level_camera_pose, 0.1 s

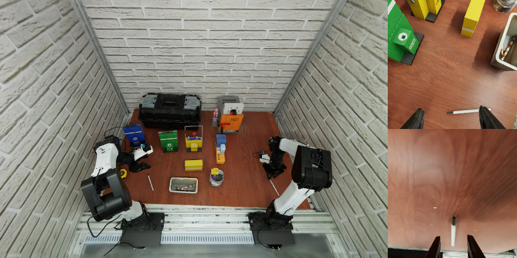R 442 853 333, 8 94 -33, 97 1 26, 28. L -238 739 367, 61 76 23, 39 -3 -92, 59. Camera 885, 1 78 62, 100 -1 0
R610713333508594467597501526028 L441685342561576523539497408059

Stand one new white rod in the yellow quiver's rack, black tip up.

R610713333509594467596501527028 L441685342561576523539497408060
